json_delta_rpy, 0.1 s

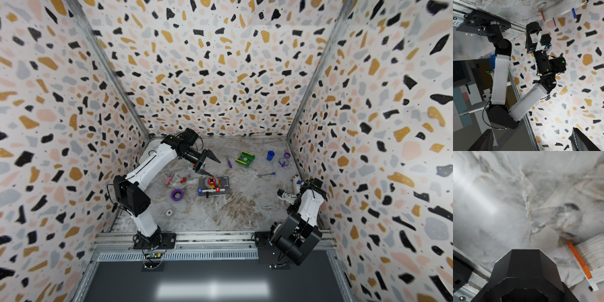R 123 -420 85, 3 -4 -100, 74 -67 5, 58. L 246 -4 306, -33 -86 -39, 84 -46 30, 70. Camera -138 -48 898, 64 -2 -77, -1 -100 1

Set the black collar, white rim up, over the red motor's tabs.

{"right": {"position": {"x": 10.4, "y": 0.3, "z": -0.2}, "rotation": {"roll": -0.4, "pitch": -2.3, "yaw": -1.6}, "grip": 0.18}, "left": {"position": {"x": 0.0, "y": 0.5, "z": -0.6}, "rotation": {"roll": 0.0, "pitch": 0.0, "yaw": 0.3}, "grip": 0.76}}
